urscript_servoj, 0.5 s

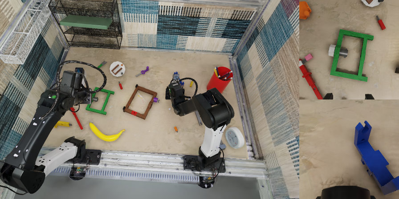R joints 28 108 40 37 21 13, 419 -150 44, 86 5 -50, 6 -100 0, 42. L joints -15 51 57 -59 -9 -12, 236 272 222, 61 0 -79, 1 -100 1, 32. Camera -184 -28 946, 49 1 -87, 6 -100 2
servoj([0.4866, 1.8807, 0.6909, 0.6406, 0.3735, 0.2264]) # right
rq_move(136) # right
servoj([-0.2634, 0.8831, 0.9910, -1.0243, -0.1556, -0.2175]) # left
rq_move(163) # left

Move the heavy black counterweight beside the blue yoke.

servoj([0.4892, 1.9770, 0.6600, 0.7973, 0.3911, 0.2339]) # right
rq_move(255) # right
rq_move(161) # left
